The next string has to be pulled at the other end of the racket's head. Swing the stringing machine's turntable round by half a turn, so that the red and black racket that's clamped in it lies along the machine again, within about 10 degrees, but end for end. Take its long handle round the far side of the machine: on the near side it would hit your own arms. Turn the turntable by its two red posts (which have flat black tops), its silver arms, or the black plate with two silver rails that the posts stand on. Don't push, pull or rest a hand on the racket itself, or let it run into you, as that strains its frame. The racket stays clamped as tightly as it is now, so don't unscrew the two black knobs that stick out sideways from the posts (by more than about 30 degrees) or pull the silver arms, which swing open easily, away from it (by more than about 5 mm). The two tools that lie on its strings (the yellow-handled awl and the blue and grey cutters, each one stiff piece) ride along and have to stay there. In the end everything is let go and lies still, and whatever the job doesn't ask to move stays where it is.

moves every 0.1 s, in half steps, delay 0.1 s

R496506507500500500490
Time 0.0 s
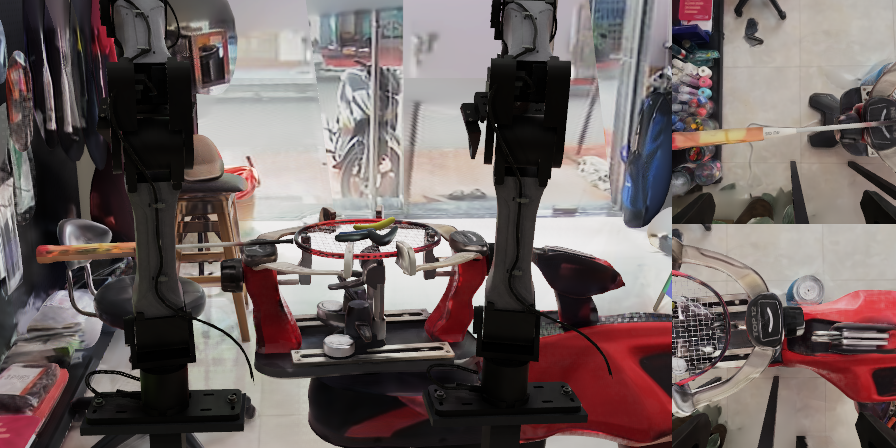C516 R568560565499590544600498506092 L429558556496587548600501507092

R494510513500500500490
R485530533498502499462
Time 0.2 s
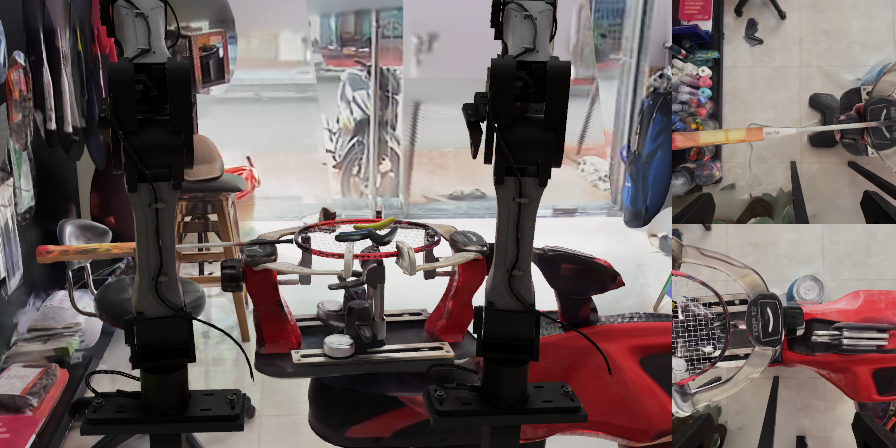C516 R568560565499590544600499506085 L429558556496587548600501507092

R476544553497502501467
R469566574497506501460
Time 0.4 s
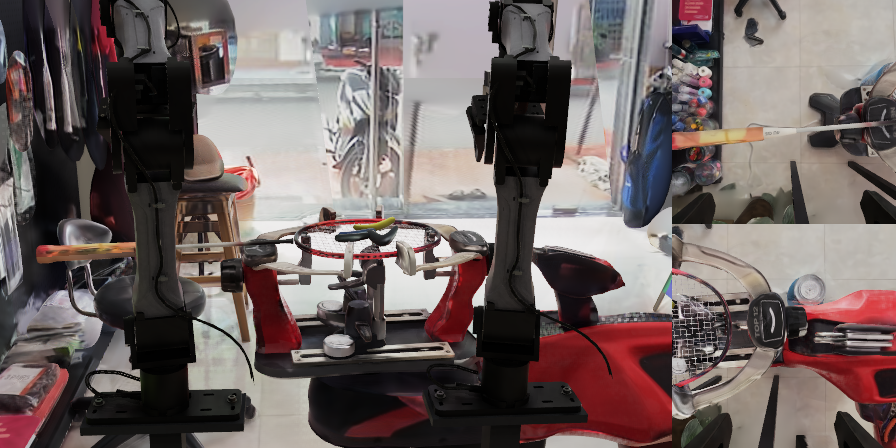C516 R566563567498590543600499507057 L429558556496587548600501507092

R469576589499508502460
R469574589504510501462
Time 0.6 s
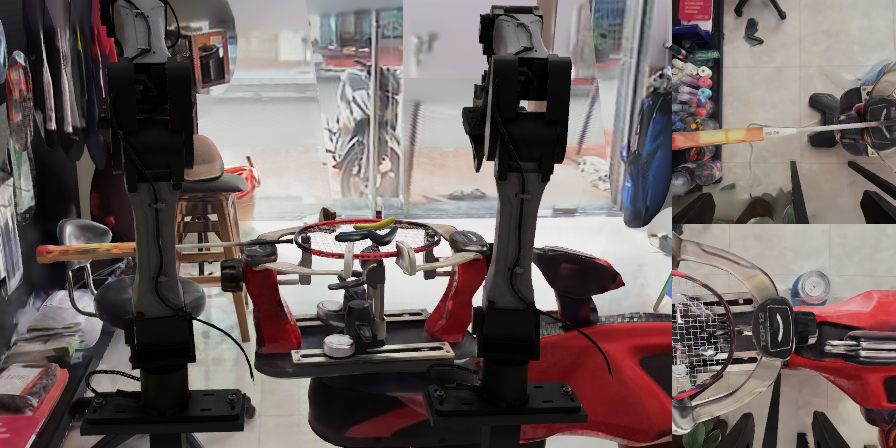C516 R563569571497592540600499508028 L429558556496587548600501507092

R471566587506510502482
R477552575508510501500
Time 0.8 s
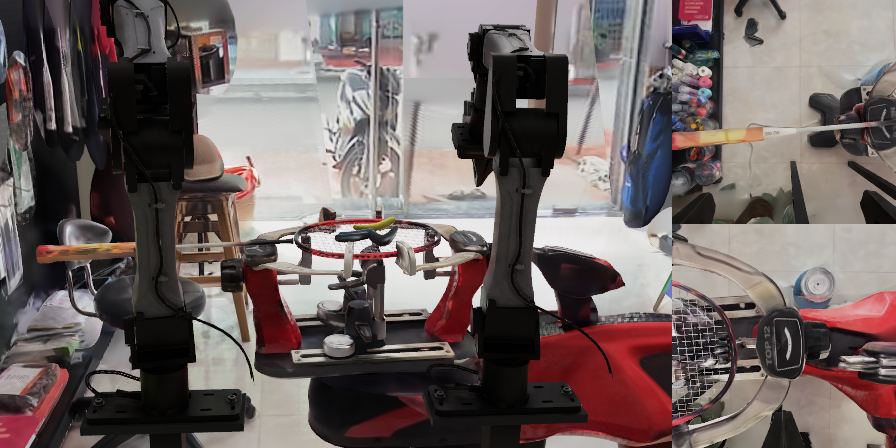C516 R560576577497593538600500507000 L429558556496587548600501507092

R483540564508510501500
R489526545506508500500
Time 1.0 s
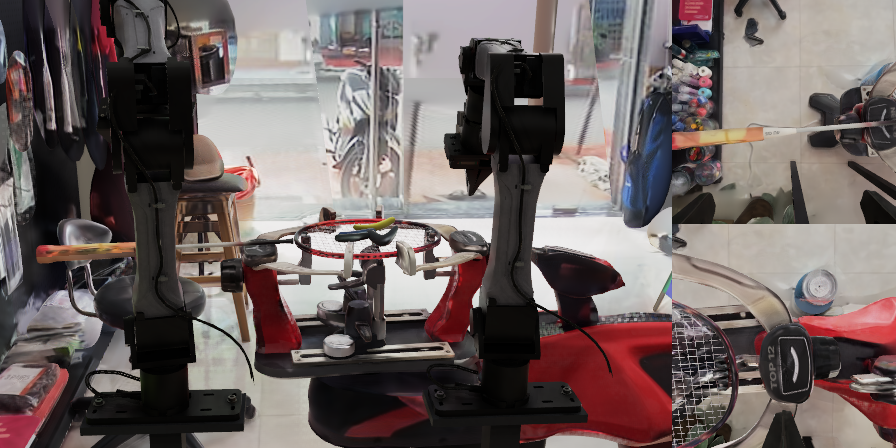C516 R558581582498592538600500506000 L429558556496587548600501507092

R493516534506508500500
R496508520504506501500
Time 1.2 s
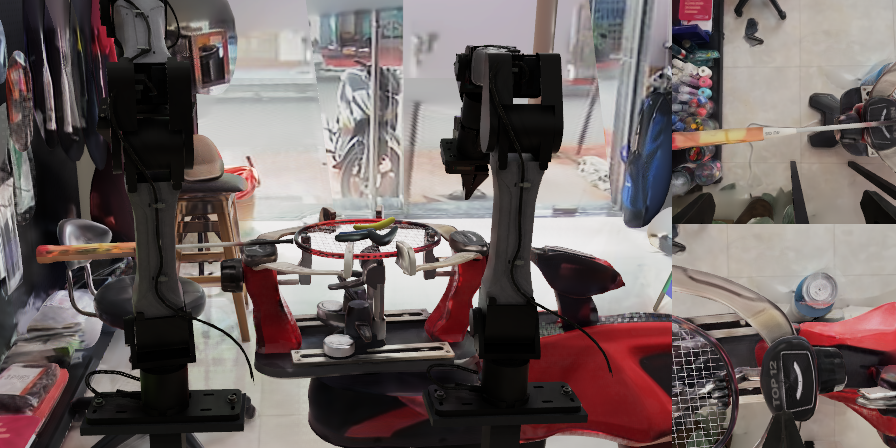C516 R558583585498592539600500505000 L429558556496587548600501507092

R496506513
R497506509
